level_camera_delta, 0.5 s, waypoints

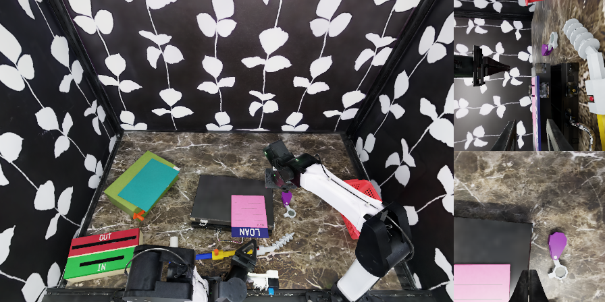R 184 741 473, 0 90 43, 100 1 -2, 0. L 89 790 260, 48 13 87, -2 99 -13, 33. Camera 893, 1 77 64, 100 -1 0

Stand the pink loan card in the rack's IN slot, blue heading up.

R500500500500500500500 L517514530501501501501
